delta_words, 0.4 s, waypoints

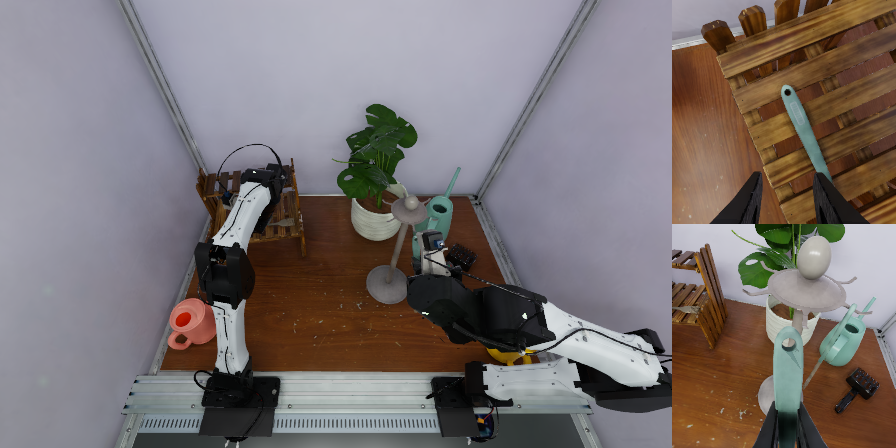R 175 515 313, -13 40 91, 98 -10 19, 13. L -265 685 547, -47 87 16, 26 -4 97, 38. Camera 883, 0 78 63, 100 0 0

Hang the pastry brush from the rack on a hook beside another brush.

R right 5 down 6 away 9 ccw 1 close 13 L open 1
